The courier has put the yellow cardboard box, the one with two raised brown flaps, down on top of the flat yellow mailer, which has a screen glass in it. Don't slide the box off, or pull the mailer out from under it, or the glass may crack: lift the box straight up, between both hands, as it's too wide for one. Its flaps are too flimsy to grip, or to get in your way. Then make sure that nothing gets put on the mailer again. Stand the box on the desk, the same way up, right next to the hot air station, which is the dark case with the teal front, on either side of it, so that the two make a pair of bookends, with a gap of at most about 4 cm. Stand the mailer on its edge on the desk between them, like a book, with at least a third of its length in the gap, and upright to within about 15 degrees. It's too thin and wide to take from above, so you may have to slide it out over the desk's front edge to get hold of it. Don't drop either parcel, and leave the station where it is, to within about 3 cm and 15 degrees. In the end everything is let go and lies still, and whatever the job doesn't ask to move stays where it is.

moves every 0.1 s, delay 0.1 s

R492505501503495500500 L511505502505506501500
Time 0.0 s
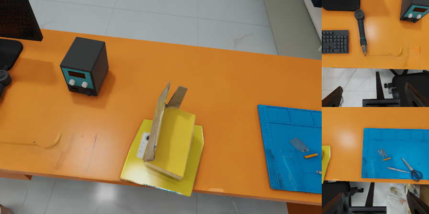C555 R613605314502589545600500495092 L393604321502589545600500495092

R484510503505490499500 L522510504510512503500
R476512502507486499500 L530511503514517504494
R471509501509483500500 L533508500516519504494
R470508500509482500500 L532508500516520505494
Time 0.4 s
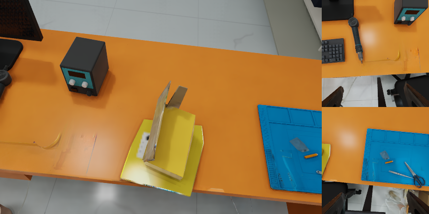C555 R610610315500588548600498503092 L399608324506584554599503485088

R470509501509482500500 L533510501515520505500
R470510501509482501500 L534511501515521505500
R470510501509482501500 L534511501515521506500
R470510500508482501500 L533511500515521506494
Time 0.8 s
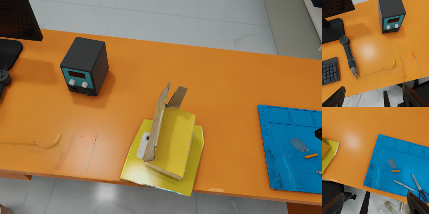C555 R602615317492583555598496520092 L410613326515574566594511467084

R469509500508482500500 L533511501516521506494
R469510500509482500500 L533512501516520506494
R470510500509482501500 L534512500515521506500
R470510500508482501500 L534512500515521507500
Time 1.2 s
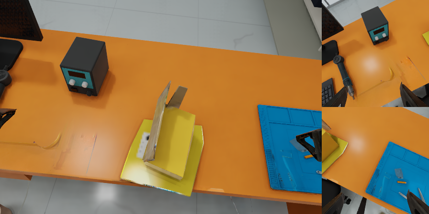C555 R594620318483578560593492537092 L420618328526561575585523452076

R470510500508481501500 L534512500516522507500
R470510500508481500500 L535512500516522507494
R470509499509481500500 L535512499516522507494
R471509499509481500500 L536512499516523506494
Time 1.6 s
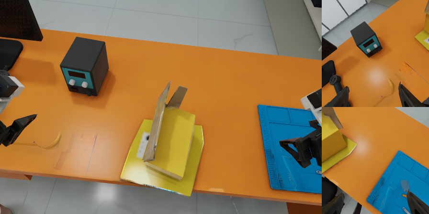C555 R586625320473574562585488551092 L431622330538549578573536442071

R472509498509481501500 L536513499516523507500
R472509498508481501500 L537517498515523507495
R472509498508481501500 L537518498514523508500
R472508498509480500500 L536518497514523508500
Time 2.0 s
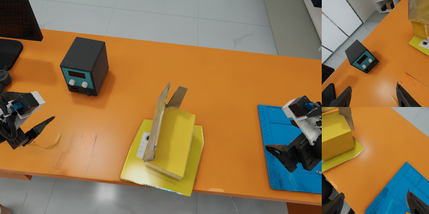C555 R579630321463569563575482564092 L441626332552536578559551437064

R473509497508480500500 L535517497515524508500
R473510497508480500500 L534517496516524508494
R473512498507480500500 L534518495516524508494
R472515498507481500500 L534518494516524508494
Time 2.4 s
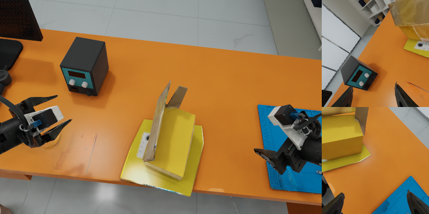C555 R573633322453563562563474574092 L450631335565527571543564437059

R470516498506481500500 L534518494516524508500
R469519497505484501500 L538520495514523507500
R468521498504486501500 L541523495513521506500
R470521497502489501500 L540521495512518505500
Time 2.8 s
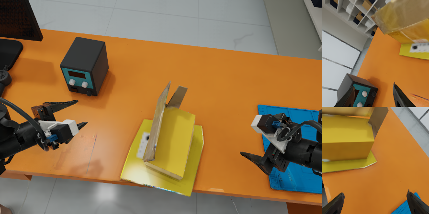C555 R565639324444559558549467580092 L460637336577520561527576441055

R472521497501489500500 L540518498512517504500
R474521498502490500500 L541514502513516504500
R474522499503490500500 L542513505515516503500
R474524498503489500500 L542513505516516503500
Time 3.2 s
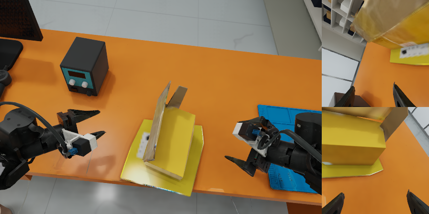C555 R556646325438556555541463584092 L472647336585519550514582444055

R474525498502489500500 L541515504515517503500
R476523497502489500500 L538513502514516502500
R482516496501492500500 L528505500512512501500
R485513495501492500500 L524503499511511501500
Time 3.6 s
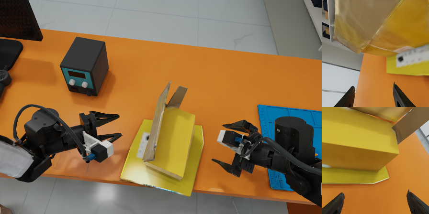C555 R549654326434555551533460585092 L482654338590517540504588452055

R485510496502493501500 L522501500511510500500
R485511496501493501500 L522502501510510500500
R486511495500493501500 L520503500508509500500
R488508495500494501500 L519500500508508500500
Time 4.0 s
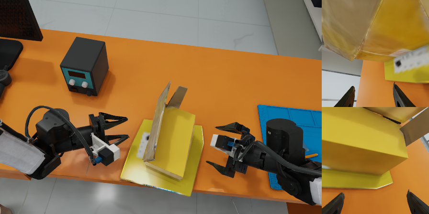C555 R546657326432554549528457586092 L487658338592516535500591458055

R489506495500494501500 L517499499508508500500
R489505495500495501500 L516498499507507499500
R489505496500495501500 L515499499507507499500
R489505496500495501500 L515499499506507499500
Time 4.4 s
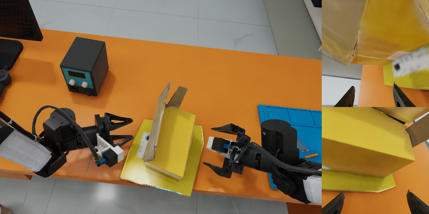C555 R544659326430554548525456586092 L490660339594516531497592461055

R491504496500495501500 L513498499506506499500
R492502496500496501500 L511496499505505499500
R493499496500496502500 L509495498505505499500
R493498496500497502500 L509494498504504499500
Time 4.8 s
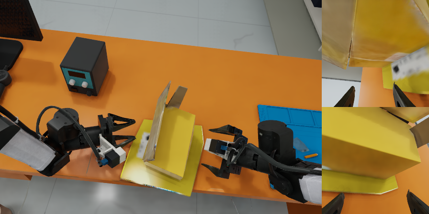C555 R543661326430554547524456587092 L492661339594516530496593463055

R494499496500497502500 L508495499504504499500
R494499496500497502500 L508495499504504499500
R495501496 L506496499503503499500
R497501497 L503498498
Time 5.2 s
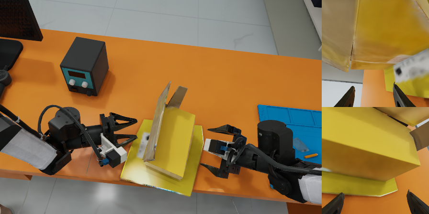C555 R542660326429553546523455586092 L493660339595514528496594465055

R499501498 L502499499
hold
hold
hold
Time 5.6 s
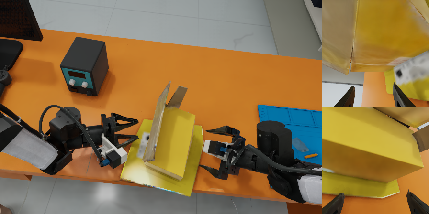C555 R542661325427552545522456587092 L494660339595514526496594467055

hold
R493503502 L508501498
R486507504499501499500 L516503496
R482511505 L522505495
R482508510500504499500 L522506497
R484499515502505500500 L515504501499496501500
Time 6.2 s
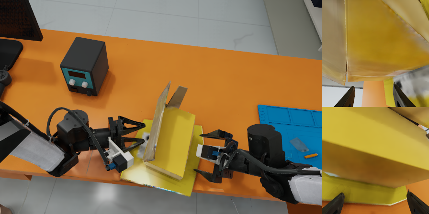C555 R537665323427554541519458589092 L500661336596513523495594468055

R487493516502505500500 L510502504498496501500
R487485514503502502500 L509499498498499500500
R485480511504499504500 L510499491498503500500
R483479507504497506500 L513498484498506499500
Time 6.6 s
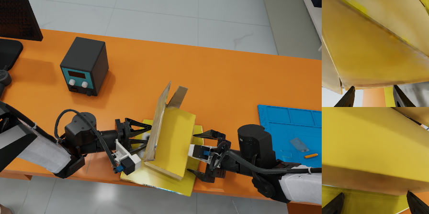C555 R533666324427555542520458589092 L504661335596513523495595469055

R480476505504495507500 L516496478498509499500
R479475503504493507500 L517496477498510498500
R477474502505492507500 L517495475499511498500
R477468502506492508500 L518487476500511497500
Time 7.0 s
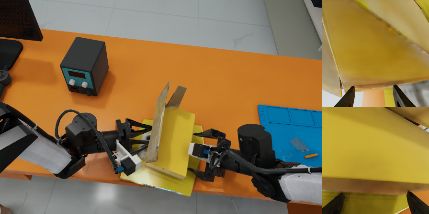C555 R533666325428554543521458588092 L504661334596513523495595469055

R476462503507492509500 L518478476501511496500
R476449502508492510500 L518463477503511495500
R475437502510491510500 L518449477504511493500
R476429502510491511500 L517440477505511493500
R474432504511491512500 L516442479506510492500
R474430504512491512500 L515439481506509492500
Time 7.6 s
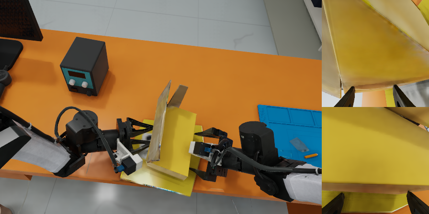C555 R534663324428556542520460589092 L505658334597515522493594467055

R475432503511491511500 L515441479506510492500
R475429502511491511500 L515438478506510492500
R476435503511491511500 L515443479506510492500
R476442503511492511500 L515450479506510492500
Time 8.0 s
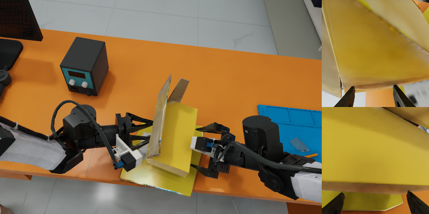C555 R534657324428556542520460589092 L504652334596515522493594467055

R476448503511492511500 L516456479506510492500
R476449503511492511500 L516457479506510492500
R476449503511492511500 L516457479506510492500
R476449503511492511500 L516457479506510492500
R476449503511492511500 L516457479506510492500
R476449503511492511500 L516457479506510492500
R472454502509488511500 L515461481506510493500
R468458502508485512500 L514465484506510493500
R467457511508484512500 L512471493505508494500
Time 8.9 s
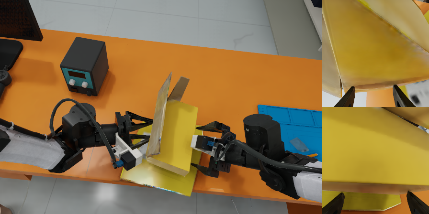C555 R533656324428556542520459589092 L504651334596515522493594467055

R467458517508483512500 L510477500504507495500
R466458523508481512500 L510479507503506496500
R465460526507481511500 L510483509503506496500
R463461529507479511500 L509483513503505496500
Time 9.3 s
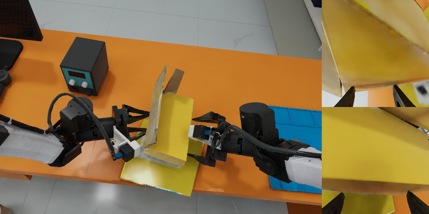C555 R531655332426555539517460590092 L502651341595515527495594467055

R462461531508478512500 L508482515503505496500
R460460532509477512500 L508480518503504496500
R459459531509477512500 L509479519503504496500
R463460517509479512500 L513479507503506496500
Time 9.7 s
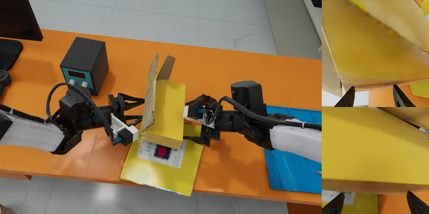C555 R528656346423555532510461592092 L498651353593515534497594467055

R461460516508479512500 L513480507503506496500
R460462519507478512500 L513480510503505496500
R461462513508479512500 L514481506503506496500
R461464513508479513500 L515482507503506496500
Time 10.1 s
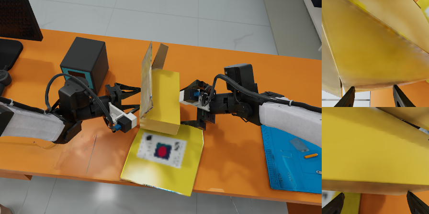C555 R525656358421554527505461592092 L495651362591515539499594467055

R461467516507479512500 L516483510503505497500
R458471521507479512500 L514487516503504497500
R458474519507479512500 L514490514503504496500
R460478513507480512500 L517492510503505496500
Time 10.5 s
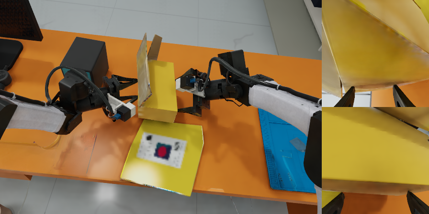C555 R522657369419554521499461592092 L492653372588515544501594467055

R460480509507481512500 L518493506503505496500
R462480501506483512500 L520492500503507496500
R464479496506484512500 L522491495504508496500
R464483485504484511500 L524491490504509495500
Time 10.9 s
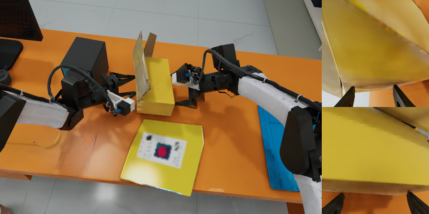C555 R520663378417553518494461592092 L490658379586515549502594467055

R463488477503484511500 L525492486504509496500
R468493476501486510500 L522495486502508497500
R472498478500488508500 L519496488501507497500
R481502483499491505500 L513499492500505498500
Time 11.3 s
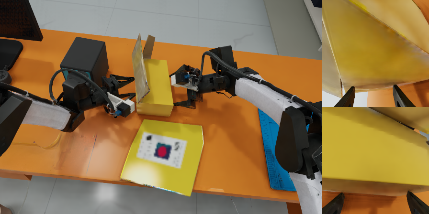C555 R520666379417552517493459591092 L489662380586514550503595468055

R489506488498494503500 L508501496498503499500
R489506489498495502500 L507500496498502499500
R495505493499497501500 L503498500498500499500
R499505497499498500500 L499497503498499499500
R502504500500499500500 L496495505499498499500
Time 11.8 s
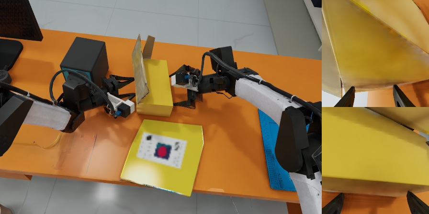C555 R520666379416552517493459591092 L489662380586514550503595469055

R502504500 L496495505
R507497502500500499500 L491488503
R512490504501501499500 L486481501499497499500
R511489504 L487481500
R508488505 L488481500
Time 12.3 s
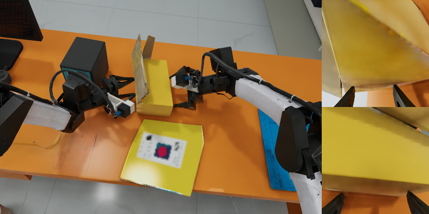C555 R520666379417553516492460591092 L489662380586514550503595468055

R507488505 L489482501
R507488505 L489485501
R507488505 L489486501
R507488505 L489485501
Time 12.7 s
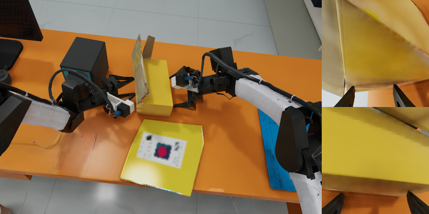C555 R520667378417553516492460591092 L489661380586514550503595468055

R506488505 L491485502
R505487505 L495490502
R503487504 L498498501
R500487503 L499504499
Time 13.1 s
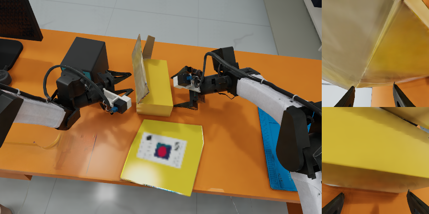C555 R522667379417554516492460591092 L486656380585513551505595469055

R499487502 L499504500
R499488502 L500502500
R499491502
R499496501
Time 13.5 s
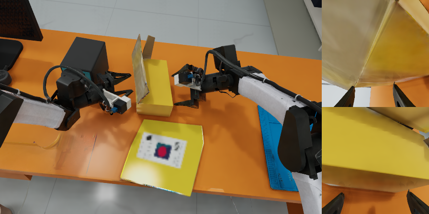C555 R522664379417553517493458591092 L486657380585513551504595468055

hold
R499502500
R499502500
R499502500
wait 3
R499502500
R500502500
R500503500
R500503499
R500503499
R500503499 L496493488501496501500
R500503499 L492485476503493502500
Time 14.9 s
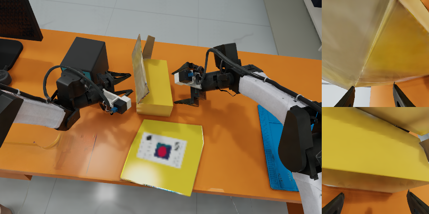C555 R522663380417552518493457590092 L486657380584514552504594467055

R500503499 L490475468504490502500
R500503499 L496470476506492501500
R499505501502500500500 L501473473507491501500
R497507503505500500500 L501482468506489502500
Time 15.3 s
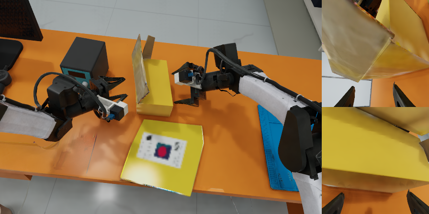C555 R522663380417552518493457590092 L482652371579515559505595469055

R497511503506500500500 L501487460505488504500
R500515499 L501487472505490503500
R501517499503500498500 L504489474506490502500
R500516501505500498500 L507494471506489502500
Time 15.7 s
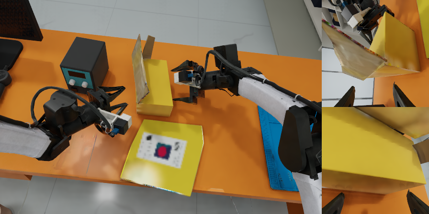C555 R521662383415548523494449586092 L483648360574515566506596472055

R499518501506500498500 L511500462504489504500
R500518500503500497500 L509498471504491503500
R490513494500504497500 L507496474505490502500
R479508491500508498500 L507497472505489502500
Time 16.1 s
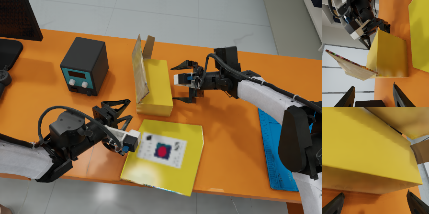C555 R521663385415546527494442581092 L488648348568515572505597476055

R469504486498511499500 L510500464504489503500
R472496486497510499500 L508498472504491502500
R472492487496511500500 L505497474505490502500
R473494489497513500500 L506498471505488502500
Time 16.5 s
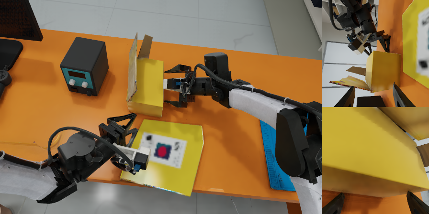C555 R514665383418546535500440580092 L493649337563514577504598479055

R473496490496516500500 L509500463504488502500
R478499491496513500500 L506499472504490502500
R480502494496509500500 L503501474504489502505
R483505497496506499500 L504503472504488503505
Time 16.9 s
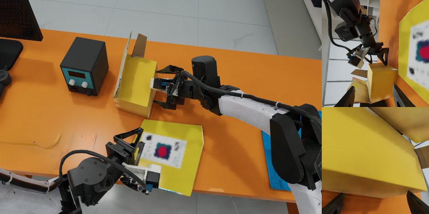C555 R506664381422546543510441580092 L497648326556512582504598483056

R482507500497505499500 L509506464503488504500
R482506500498503499500 L507508472502490504500
R492504499496502499500 L507509475503489503500
R504507497493502498500 L510509473503488503500
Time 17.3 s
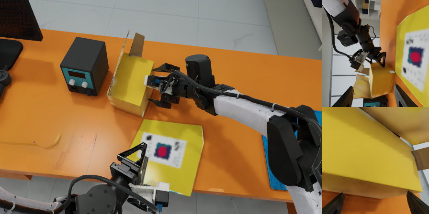C555 R503662382424546546513442580092 L500648315550510586504599486059

R513505497492503497500 L515509465503488503500
R511500499494502498500 L511506473503490503500
R514494493493501499466 L511511476503489502500
R520489488491501500466 L514517475503488503500
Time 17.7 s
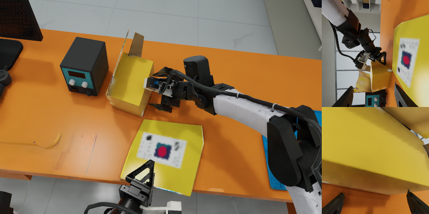C555 R504666379426553542511449585083 L505648305543508590503599490059

R525486484489500501484 L519522469503487504500
R521486487491500501500 L513518474502490503500
R517495481490500501471 L513521482503490501500
R516505474487499500471 L517528487503490500500
